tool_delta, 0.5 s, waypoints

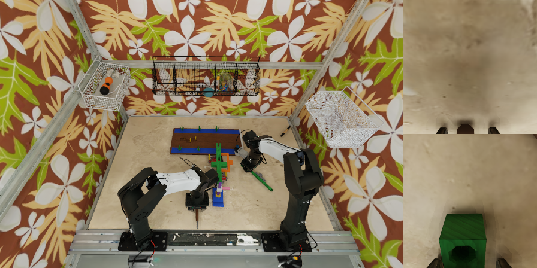R 268 861 458, 0 100 1, 76 0 64, 42. L -11 860 239, 1 97 -25, 100 0 4, 34. Camera 874, 1 78 63, 100 -1 0

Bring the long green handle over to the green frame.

R500500500500500500501 L496498501500500500499
